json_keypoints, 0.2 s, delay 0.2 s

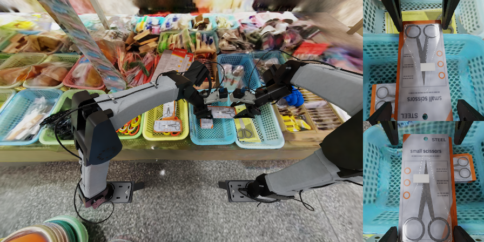R 329 -260 144, 2 59 -81, 100 -3 0, 63. L 332 -145 146, -3 -68 -73, -100 5 -1, 76. Camera 54 -11 575, 46 0 -89, -1 -100 -1
{"right": {"points": [327.0, -330.7, 241.3, 287.4, -259.1, 144.2, 370.5, -261.5, 144.2]}, "left": {"points": [335.0, -63.2, 234.1, 283.8, -142.7, 145.9, 379.6, -147.2, 146.5]}}

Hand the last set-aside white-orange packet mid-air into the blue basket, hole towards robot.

{"right": {"points": [327.0, -330.8, 241.4, 291.0, -259.3, 144.3, 366.7, -261.6, 144.1]}, "left": {"points": [335.7, -63.8, 225.9, 284.6, -143.0, 137.6, 380.2, -146.7, 137.4]}}
